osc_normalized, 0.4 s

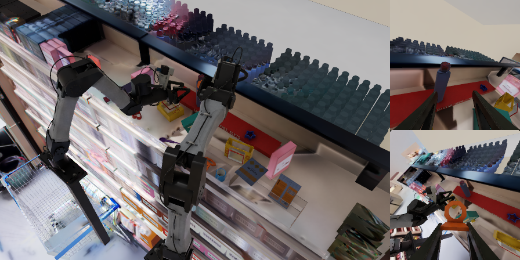R 443 -57 332, 50 70 -51, 57 -71 -42, 43. L 518 121 179, 90 -43 -5, -40 -87 29, 62. Camera -190 -532 1023, 50 42 -75, 64 -77 0

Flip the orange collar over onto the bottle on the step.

[0.007, 0.006, -0.022, 0.408, 0.193, -0.067, 1.00, -0.211, -0.071, 0.197, -0.434, 0.110, 0.015, -0.36]
